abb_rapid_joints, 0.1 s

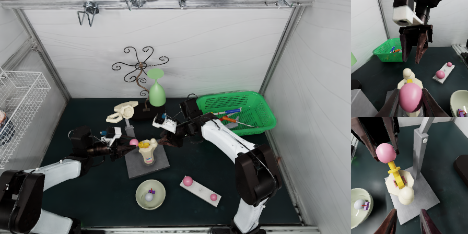R joints 27 100 79 -34 -42 -41, 334 -12 185, 9 78 -62, 99 -13 -3, 35. L joints -9 84 34 36 65 18, 307 104 195, 26 -96 -11, -97 -25 -7, 35. Camera -140 -65 878, 65 0 -76, -1 -100 0
T_ROB_R: MoveAbsJ [26.9,99.9,79.0,-33.8,-41.5,-41.3], vmax, fine, tool0;
T_ROB_R: g_MoveTo 34.7;
T_ROB_L: MoveAbsJ [-9.0,84.0,33.7,35.5,65.2,17.9], vmax, fine, tool0;
T_ROB_L: g_MoveTo 34.8;

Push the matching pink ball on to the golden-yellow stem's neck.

T_ROB_R: g_MoveTo 34.4;
T_ROB_L: MoveAbsJ [-8.7,85.0,34.1,36.5,66.5,17.3], vmax, fine, tool0;
T_ROB_L: g_MoveTo 0.0;
